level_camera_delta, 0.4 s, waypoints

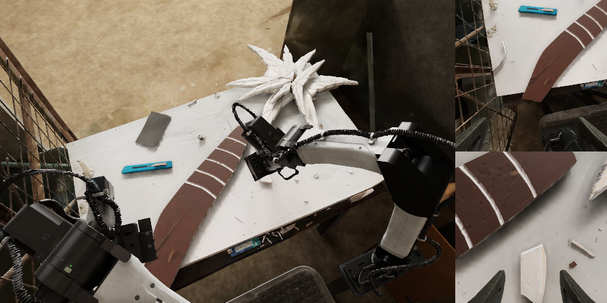R 93 833 434, -17 93 33, 88 0 47, 58. L -193 593 154, -9 91 40, 97 -1 23, 93. Camera 873, 0 87 50, 100 0 0

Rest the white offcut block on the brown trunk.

R504524494496499497499 L500500500500500500501
